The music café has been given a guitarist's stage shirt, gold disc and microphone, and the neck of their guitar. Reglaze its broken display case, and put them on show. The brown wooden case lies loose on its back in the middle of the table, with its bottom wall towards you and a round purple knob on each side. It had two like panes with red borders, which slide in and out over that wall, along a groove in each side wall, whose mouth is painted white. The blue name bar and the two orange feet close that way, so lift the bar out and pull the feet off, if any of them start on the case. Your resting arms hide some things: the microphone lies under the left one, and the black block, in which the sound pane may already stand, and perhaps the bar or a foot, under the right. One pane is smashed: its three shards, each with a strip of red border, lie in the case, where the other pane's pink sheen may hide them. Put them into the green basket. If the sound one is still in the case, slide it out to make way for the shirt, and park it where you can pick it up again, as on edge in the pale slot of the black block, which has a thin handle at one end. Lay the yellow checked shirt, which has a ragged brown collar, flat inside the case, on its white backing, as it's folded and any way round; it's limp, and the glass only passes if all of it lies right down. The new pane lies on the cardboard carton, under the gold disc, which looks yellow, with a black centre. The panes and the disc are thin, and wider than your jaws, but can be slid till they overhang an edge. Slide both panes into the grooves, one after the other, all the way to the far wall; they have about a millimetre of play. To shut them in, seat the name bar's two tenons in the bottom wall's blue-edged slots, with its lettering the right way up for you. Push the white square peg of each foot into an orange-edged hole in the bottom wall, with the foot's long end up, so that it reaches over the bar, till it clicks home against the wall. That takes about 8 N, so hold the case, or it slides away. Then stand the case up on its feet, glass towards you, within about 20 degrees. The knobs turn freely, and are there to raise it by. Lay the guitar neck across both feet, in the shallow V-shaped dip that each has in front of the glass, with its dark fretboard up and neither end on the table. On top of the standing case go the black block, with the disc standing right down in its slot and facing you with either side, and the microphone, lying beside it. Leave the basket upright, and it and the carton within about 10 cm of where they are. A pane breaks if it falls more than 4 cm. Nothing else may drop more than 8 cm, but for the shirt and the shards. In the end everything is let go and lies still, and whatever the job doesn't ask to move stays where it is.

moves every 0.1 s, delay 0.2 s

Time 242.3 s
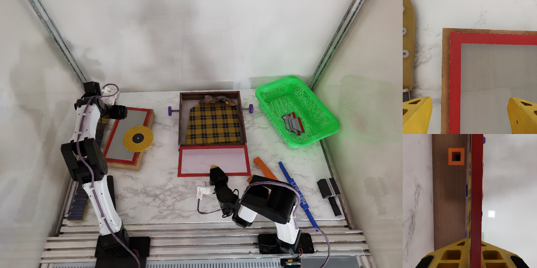C559 R510729347470514594496401513002 L402722412512585551599494487060

R498504503500498501507
R498504503
R498504503
R498502503
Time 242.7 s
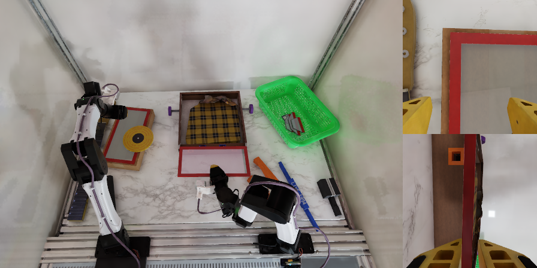C559 R510729347470514594496401513008 L402722412512585551599494487060

R497500502
R497498501
R497499500501499501505
R498499500500500501505
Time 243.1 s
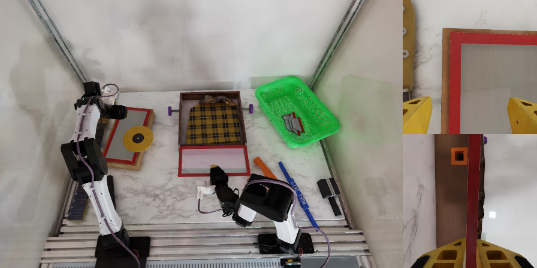C559 R510730348469514594496401514006 L402722412512585551599494487060

R501500501500501500500
R502500502500503499500
R504500502501506499500
R505501502501510498500
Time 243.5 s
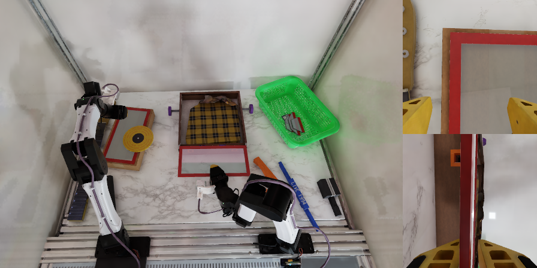C559 R509730348469514594497401513010 L402722412512585551599494487060

R506502501501512498500
R506502500502514498500
R506504499501514497500
R507506499501514496500
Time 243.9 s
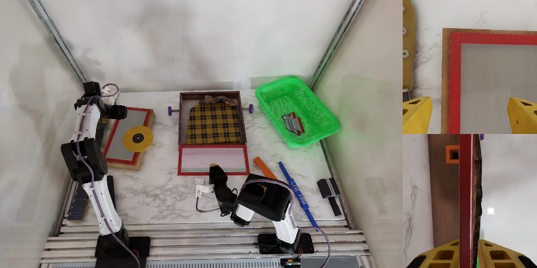C559 R509729349473512596498401512011 L402722412512585551599494487060

R508505499501514496500
R508506499500514496500
R508507498500514496500
R508507498500514495500
